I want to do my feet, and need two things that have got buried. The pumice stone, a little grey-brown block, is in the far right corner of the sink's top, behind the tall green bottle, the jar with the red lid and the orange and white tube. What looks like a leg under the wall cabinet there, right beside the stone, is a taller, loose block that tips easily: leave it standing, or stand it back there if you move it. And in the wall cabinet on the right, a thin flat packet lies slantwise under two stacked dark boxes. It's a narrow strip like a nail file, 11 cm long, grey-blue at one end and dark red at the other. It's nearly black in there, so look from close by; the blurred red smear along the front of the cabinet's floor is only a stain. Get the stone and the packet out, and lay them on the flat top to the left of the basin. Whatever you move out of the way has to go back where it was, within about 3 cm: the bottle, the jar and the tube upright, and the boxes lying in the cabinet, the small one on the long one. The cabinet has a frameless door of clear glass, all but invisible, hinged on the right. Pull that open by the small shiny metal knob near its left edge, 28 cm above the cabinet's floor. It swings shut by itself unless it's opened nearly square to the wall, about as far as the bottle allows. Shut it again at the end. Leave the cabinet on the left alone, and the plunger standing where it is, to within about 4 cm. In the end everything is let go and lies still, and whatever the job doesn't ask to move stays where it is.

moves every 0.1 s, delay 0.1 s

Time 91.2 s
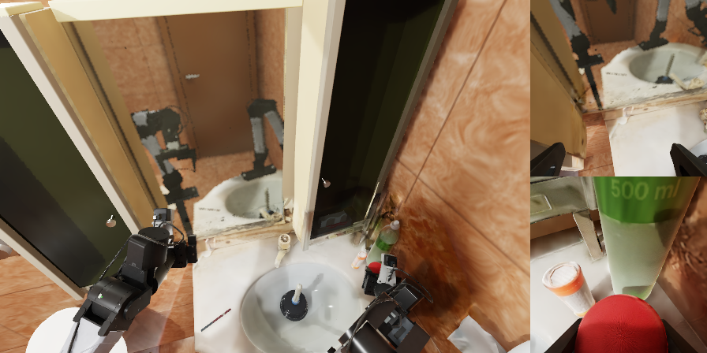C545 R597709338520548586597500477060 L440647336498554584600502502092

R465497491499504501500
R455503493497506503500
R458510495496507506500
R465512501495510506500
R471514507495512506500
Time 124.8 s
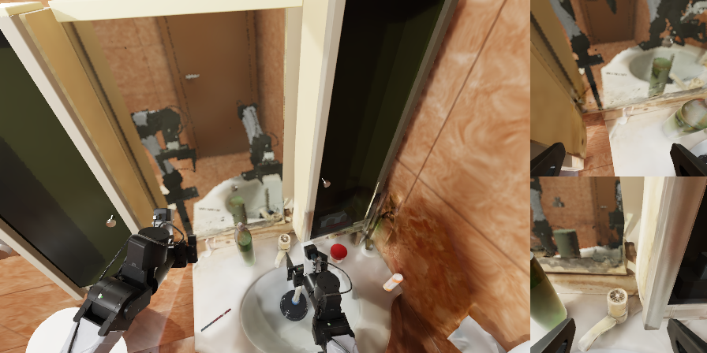C545 R528683343476521595597500525076 L440647336498554584600501502092

R532516498494502500495
R523513498496500500500
R519512500496499501489
R523513502496500501489
R532512504497503501494
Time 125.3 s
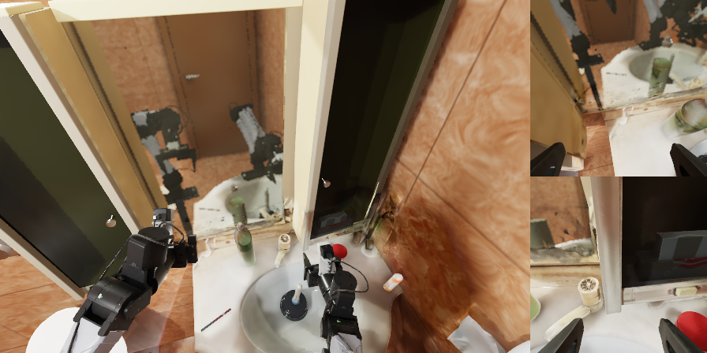C545 R544689343486528595599501514061 L440647336498554584600501502092

R524503505
R524495509503500498489
R527489514505501497489
R535490517505503497494
R528487516506502496500
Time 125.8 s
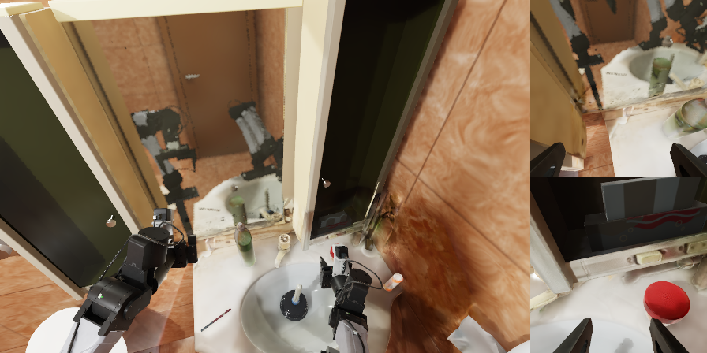C545 R558699345495539592600505504051 L440647336498554584600501502092

R529488516506502496491
R531489518506503495491
R539493520504505496495
R531491518505504496500
R532492519505504495500
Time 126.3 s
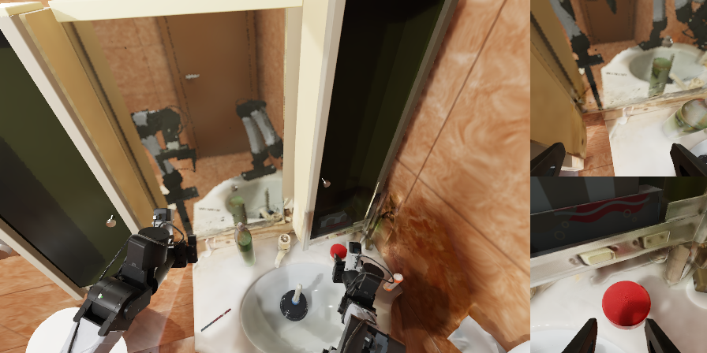C545 R570703349503542591600505494042 L440647336498554584600501502092

R535495520505504495500
R543500521503506495500
R536496518504505495500
R536496518504505495500
R539499519504505495500
